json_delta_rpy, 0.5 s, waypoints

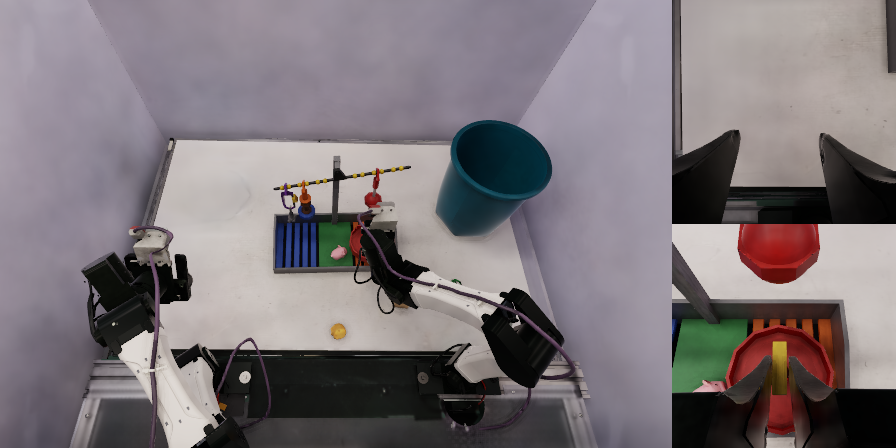R 349 -98 133, 94 3 -35, 4 -100 0, 12. L 186 365 202, 76 -1 -65, 0 -100 1, 63. Camera -116 20 987, 49 -2 -87, 0 -100 2

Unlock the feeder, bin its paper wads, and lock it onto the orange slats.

{"right": {"position": {"x": -3.3, "y": -3.8, "z": -18.2}, "rotation": {"roll": 0.2, "pitch": -0.5, "yaw": -0.3}, "grip": 0.00}, "left": {"position": {"x": 0.0, "y": 0.1, "z": 0.1}, "grip": 0.76}}
